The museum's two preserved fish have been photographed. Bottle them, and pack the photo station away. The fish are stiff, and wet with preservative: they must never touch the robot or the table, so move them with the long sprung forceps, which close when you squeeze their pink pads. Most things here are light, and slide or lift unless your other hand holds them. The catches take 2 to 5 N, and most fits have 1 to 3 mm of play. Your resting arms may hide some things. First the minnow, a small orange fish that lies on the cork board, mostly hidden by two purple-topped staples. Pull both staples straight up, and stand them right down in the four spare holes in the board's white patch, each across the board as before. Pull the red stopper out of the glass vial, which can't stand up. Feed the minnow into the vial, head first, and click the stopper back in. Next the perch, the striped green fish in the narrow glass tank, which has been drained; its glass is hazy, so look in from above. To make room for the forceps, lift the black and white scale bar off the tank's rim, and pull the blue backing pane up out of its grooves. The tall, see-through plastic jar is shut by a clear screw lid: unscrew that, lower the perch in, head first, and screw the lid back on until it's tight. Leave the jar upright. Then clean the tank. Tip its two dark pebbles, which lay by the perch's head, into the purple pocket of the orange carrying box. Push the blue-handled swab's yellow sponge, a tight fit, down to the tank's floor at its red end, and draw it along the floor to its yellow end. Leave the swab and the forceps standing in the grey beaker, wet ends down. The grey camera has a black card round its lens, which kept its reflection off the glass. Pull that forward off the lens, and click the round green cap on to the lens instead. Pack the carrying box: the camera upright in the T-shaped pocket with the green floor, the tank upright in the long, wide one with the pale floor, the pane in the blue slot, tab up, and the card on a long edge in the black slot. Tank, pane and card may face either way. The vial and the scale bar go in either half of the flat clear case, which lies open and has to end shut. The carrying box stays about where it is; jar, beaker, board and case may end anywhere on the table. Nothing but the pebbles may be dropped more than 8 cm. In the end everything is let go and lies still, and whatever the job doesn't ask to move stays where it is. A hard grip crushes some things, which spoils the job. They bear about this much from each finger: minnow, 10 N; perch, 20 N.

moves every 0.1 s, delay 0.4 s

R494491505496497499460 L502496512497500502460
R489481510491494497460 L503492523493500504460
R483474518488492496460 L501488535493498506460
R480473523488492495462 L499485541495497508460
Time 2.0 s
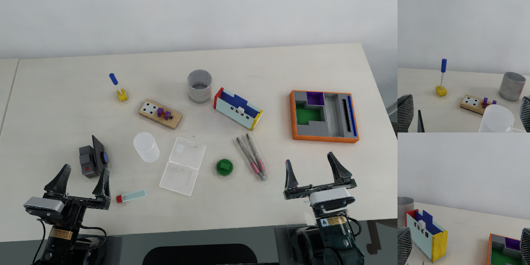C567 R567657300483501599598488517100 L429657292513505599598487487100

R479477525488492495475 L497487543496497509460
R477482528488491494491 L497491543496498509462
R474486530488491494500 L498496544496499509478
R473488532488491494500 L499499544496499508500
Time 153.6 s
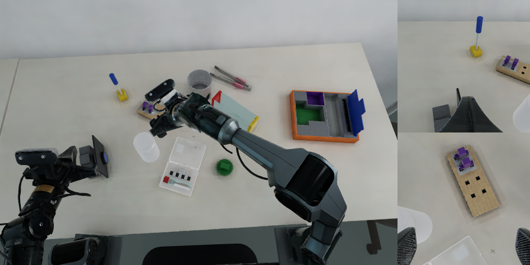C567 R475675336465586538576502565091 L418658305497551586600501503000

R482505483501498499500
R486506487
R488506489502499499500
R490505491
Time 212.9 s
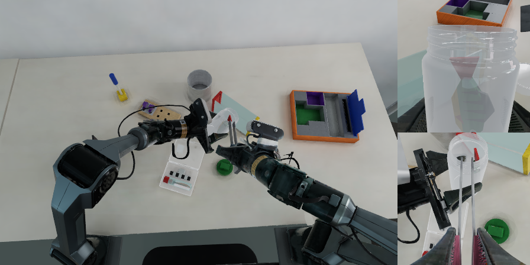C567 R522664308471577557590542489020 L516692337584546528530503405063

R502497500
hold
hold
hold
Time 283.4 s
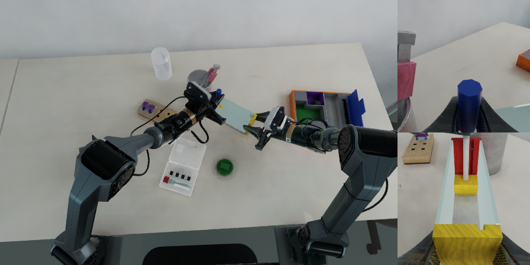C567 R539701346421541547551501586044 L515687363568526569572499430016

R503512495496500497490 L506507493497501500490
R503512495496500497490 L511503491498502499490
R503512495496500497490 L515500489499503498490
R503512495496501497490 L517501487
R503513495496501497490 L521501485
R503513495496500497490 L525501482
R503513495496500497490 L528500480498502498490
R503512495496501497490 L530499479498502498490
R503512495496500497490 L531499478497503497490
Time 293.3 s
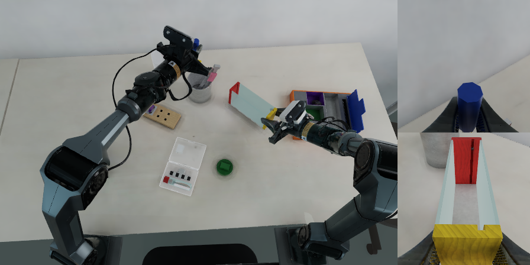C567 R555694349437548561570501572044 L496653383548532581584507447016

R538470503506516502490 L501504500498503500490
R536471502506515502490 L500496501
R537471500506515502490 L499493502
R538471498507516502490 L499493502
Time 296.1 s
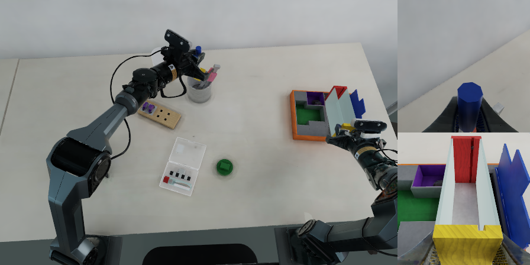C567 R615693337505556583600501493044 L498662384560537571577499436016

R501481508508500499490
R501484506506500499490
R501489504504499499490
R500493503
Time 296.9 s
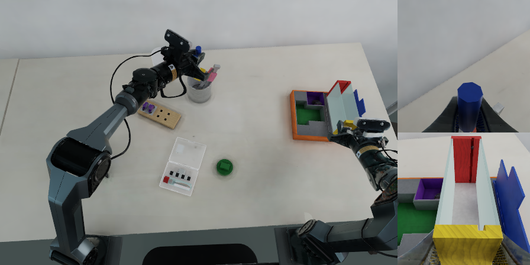C567 R615688339506550586600502493044 L498662384560537571577499436016

hold
hold
hold
hold
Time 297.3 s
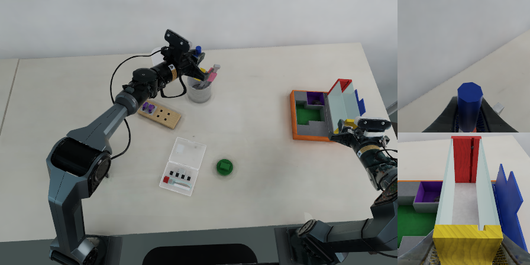C567 R615688339505549587600501493044 L498662384560537571577499436016

R499503501499500500490
R499505502498500499490
R498507501
R497508501
R499509500
R499511498
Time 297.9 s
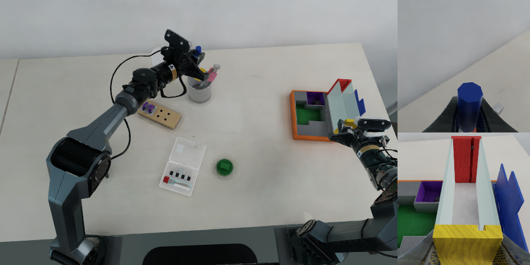C567 R615688339505549587600501494044 L498662384560537571577499436016

R501512497
R503512496
R503511497
R502510497
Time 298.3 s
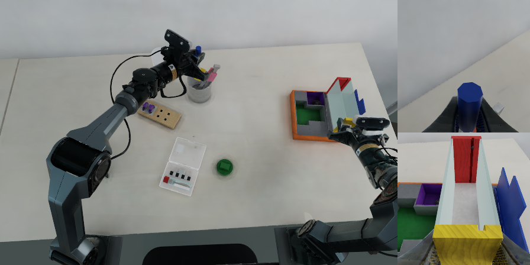C567 R615687340506549587600499494044 L498662384560537571577499436016

R499510499
R497511499
R497511499
R499511501
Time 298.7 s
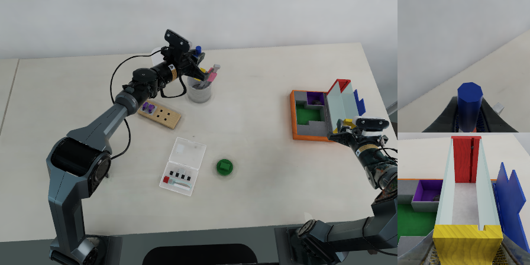C567 R615689340506550586600500493044 L498662384560537571577499436016

R498512503
R498512502
R497515500499500501490
R500500500500500500490
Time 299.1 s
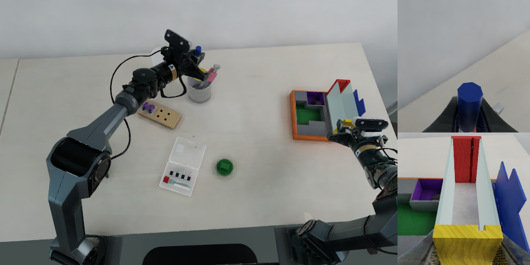C567 R616690340506549587600499494044 L498662384560537571577499436016

R500500500
hold
hold
R498503499
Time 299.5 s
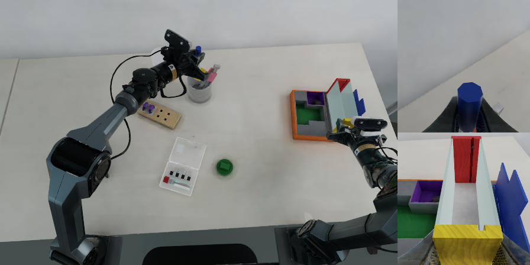C567 R616690341506548588600499494044 L498662384560537571577499436016

R496505498
R498505497498500500490
R500506496
R502507495497500501490
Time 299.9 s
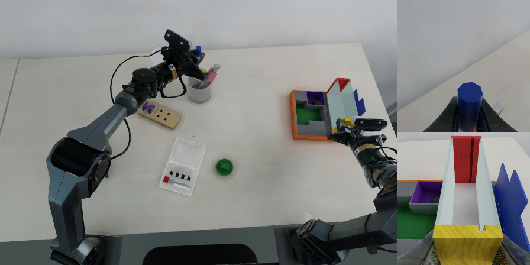C567 R616690341506548588600499494044 L498662384560537571577499436016

R502508494497500501490
R500509494497500501490
R497510495497500501490
R495510495497501501490
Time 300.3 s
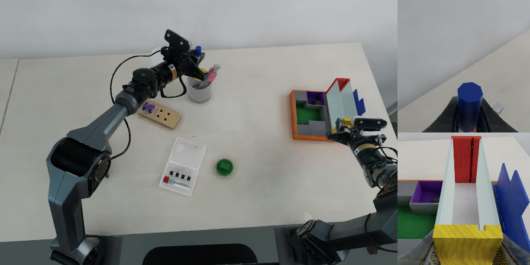C567 R615690342506548588600499494044 L498662384560537571577499436016

R493511495496501502490
R496511496496501502490
R500512498497501502490
R502513498497501501490
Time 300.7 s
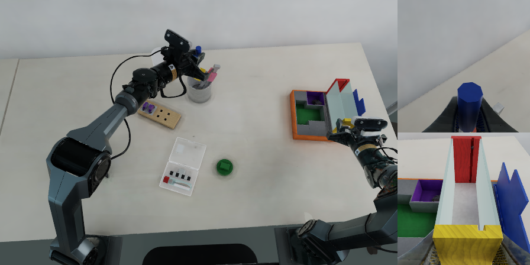C567 R616690341505548587600499495044 L498662384560537571577499436016

R503514498
R501516498498501501490
R499518498499501501490
R498517497
R500500500500500500490
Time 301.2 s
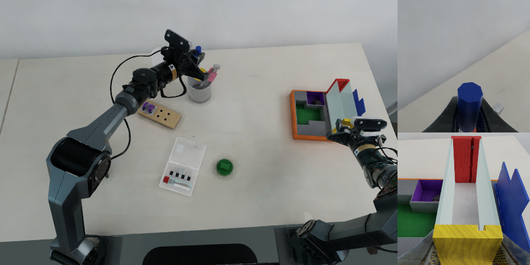C567 R615691341506548587600499494044 L498662384560537571577499436016

R500500500500500500490
hold
R500502500
R500502500
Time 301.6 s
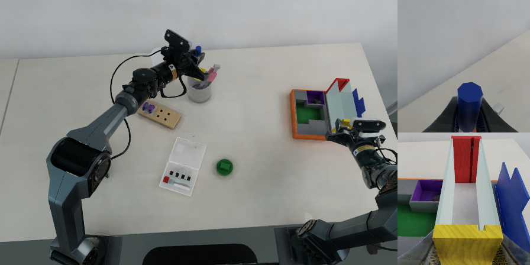C567 R616691342506546589600498494044 L498662384560537571577499436016

R499497498498500501490
R498492496497500502490
R498489494496501503490
R498487493495501503490
R500495495496501502490
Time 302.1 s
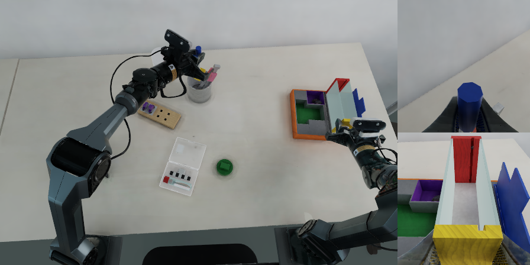C567 R616691342506546588600498494044 L498662384560537571577499436016

R501503497
R501506498
R501505499
R501505499
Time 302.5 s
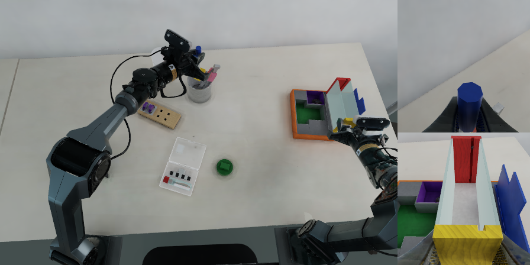C567 R615687340505549587600501494044 L498662384560537571577499436016

R501505498
R501505498
R501506498
R501505498
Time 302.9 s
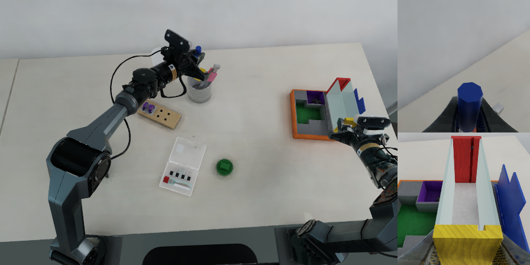C567 R615687340505550586600501494044 L498662384560537571577499436016

R501504499
R500503499
R499502499
hold
hold
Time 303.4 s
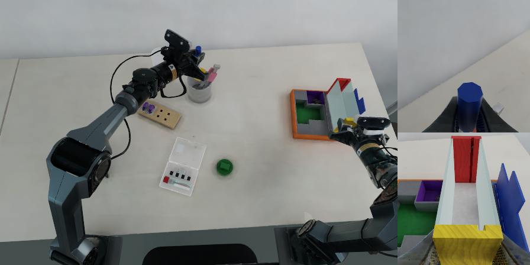C567 R615688340505550586600501494044 L498662384560537571577499436016

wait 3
R500502501
R500504503
R499505503
R497505503
R497504502
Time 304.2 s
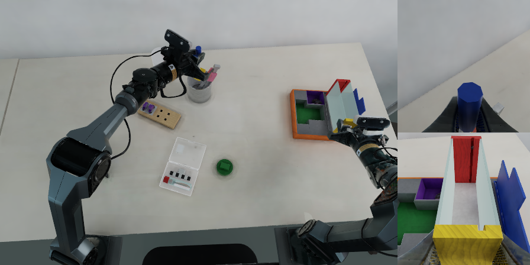C567 R615688340505551586600501493044 L498662384560537571577499436016

R497503501
R500502501
R502501501
R502501501
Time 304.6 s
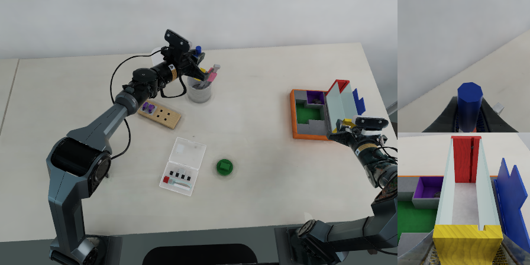C567 R615690340506551586600501493044 L498662384560537571577499436016

R502499502
R500500503
R499502503
R499502506
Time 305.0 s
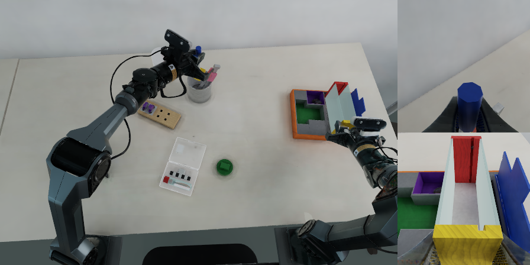C567 R615692340506552585600501493044 L498662384560537571577499436016

R499502508
R500502507
R499504505502500500490
R498507502503500500490
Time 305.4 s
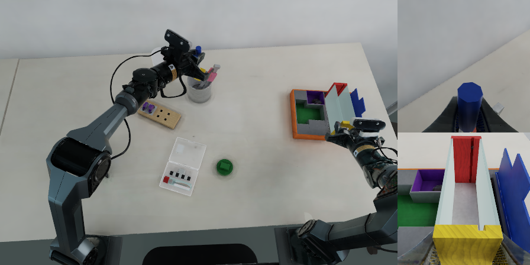C567 R615693340505552585600501493044 L498662384560537571577499436016

R499507501
R499505500
R500502500
R501501500503499500490
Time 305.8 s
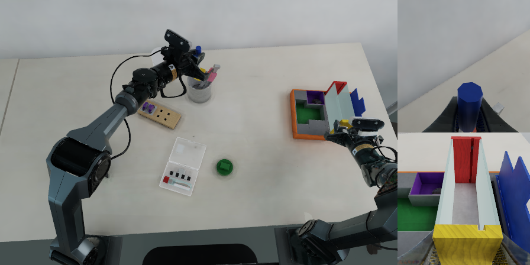C567 R615694341506551586600501493044 L498662384560537571577499436016

R502500500503499500490
R501500500
R500502499504500500490
R499505498505500500490
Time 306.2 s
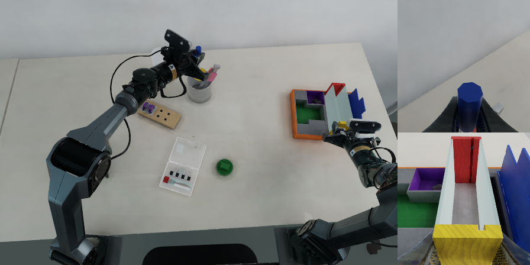C567 R615696341506550586600500493044 L498662384560537571577499436016

R499504499504500500490
R499504498504500500490
R499505498504500500490
R498504498503500500490
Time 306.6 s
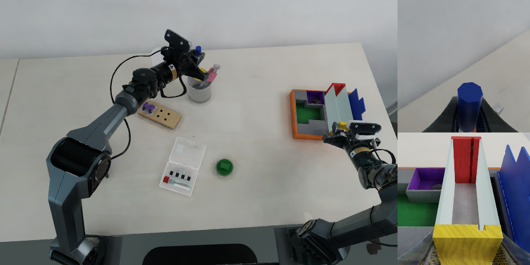C567 R615697341505548588600500494044 L498662384560537571577499436016

R499502499
R499501499
hold
hold
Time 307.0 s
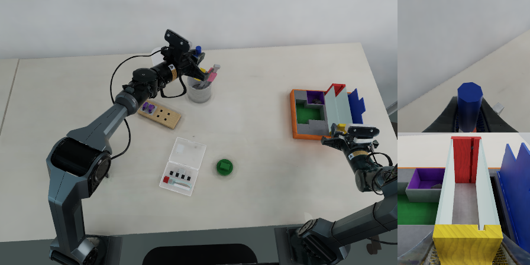C567 R615699341506544590600500494044 L498662384560537571577499436016

hold
hold
R499502499501499500490
R499504498502499500490
R499503499
